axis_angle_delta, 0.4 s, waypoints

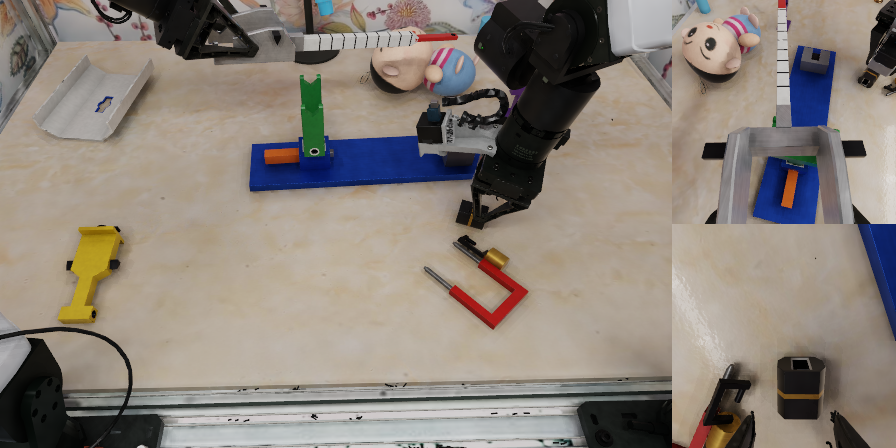R 274 -159 51, 7 15 -99, 92 -39 1, 46. L 394 135 210, 22 -76 -61, -96 -28 1, 56. Camera -111 36 481, 63 -1 -77, -2 -100 -1

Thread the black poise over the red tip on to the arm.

right position: 0.0 0.0 0.0; rotation: 0.80 0.59 0.08 0.1; gripper: 4.5
left position: -0.2 -4.2 -0.6; rotation: -0.44 -0.14 -0.89 14.9; gripper: 4.1
